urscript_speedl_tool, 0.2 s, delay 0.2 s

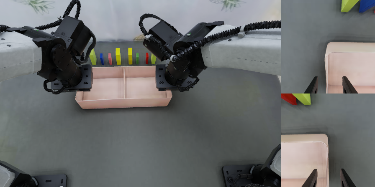R 105 520 282, 0 98 20, 100 0 3, 39. L -167 516 273, -1 98 21, 100 0 6, 40. Camera 571, 3 90 44, 100 -3 0

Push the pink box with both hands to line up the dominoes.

speedl(in_tool([0.016, 0.047, -0.166, 0.02, 0.02, -0.01]), a=5) # right
rq_move(35) # right
speedl(in_tool([0.017, -0.049, -0.163, -0.02, 0.01, -0.02]), a=5) # left
rq_move(35) # left
